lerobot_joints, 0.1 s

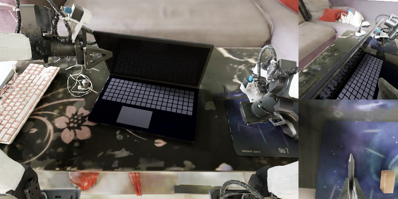R joints -16 83 38 -29 -5 -21, 263 -344 18, 29 0 -96, 9 -100 3, 8. L joints 0 97 61 2 66 28, 405 127 207, 34 -91 -22, -93 -36 6, 94. Camera -82 -13 549, 62 0 -78, 0 -100 0
{"right_j1.pos": -16.4, "right_j2.pos": 82.9, "right_j3.pos": 37.8, "right_j4.pos": -28.7, "right_j5.pos": -4.6, "right_j6.pos": -21.4, "right_grip.pos": 8, "left_j1.pos": -0.2, "left_j2.pos": 97.1, "left_j3.pos": 61.2, "left_j4.pos": 2.4, "left_j5.pos": 66.2, "left_j6.pos": 27.8, "left_grip.pos": 100}

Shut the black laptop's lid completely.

{"right_j1.pos": -16.5, "right_j2.pos": 85.4, "right_j3.pos": 37.2, "right_j4.pos": -24.1, "right_j5.pos": -7.3, "right_j6.pos": -22.4, "right_grip.pos": 32, "left_j1.pos": 1.3, "left_j2.pos": 86.2, "left_j3.pos": 54.1, "left_j4.pos": -15.7, "left_j5.pos": 67.3, "left_j6.pos": 44.0, "left_grip.pos": 100}
